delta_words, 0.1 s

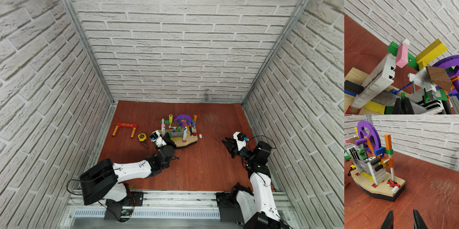R 316 706 370, -62 22 75, 77 0 64, 25. L -18 720 411, 6 17 98, 77 -64 6, 4. Camera 915, 1 79 62, 100 -2 0

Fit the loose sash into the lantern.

R right 0 open 1 L right 7 up 16 away 4 tipaway 2 tipright 3 close 4
